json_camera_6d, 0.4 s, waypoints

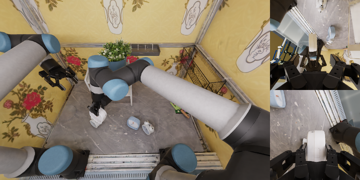R -194 114 557, -19 77 61, -46 47 -75, 37. L -362 -28 563, 66 74 16, 42 -53 73, 70. Camera 799, 1 -65 -76
{"right": {"position": [-0.194, 0.114, 0.557], "rotation": [0.866, 0.423, -0.266, -0.462, 0.474, -0.750], "gripper": 0.037}, "left": {"position": [-0.362, -0.028, 0.563], "rotation": [-0.626, 0.415, 0.660, 0.419, -0.535, 0.734], "gripper": 0.070}}

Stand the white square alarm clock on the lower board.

{"right": {"position": [-0.194, 0.114, 0.557], "rotation": [0.866, 0.423, -0.265, -0.461, 0.474, -0.750], "gripper": 0.000}, "left": {"position": [-0.368, -0.001, 0.557], "rotation": [-0.600, 0.474, 0.644, 0.382, -0.538, 0.751], "gripper": 0.070}}
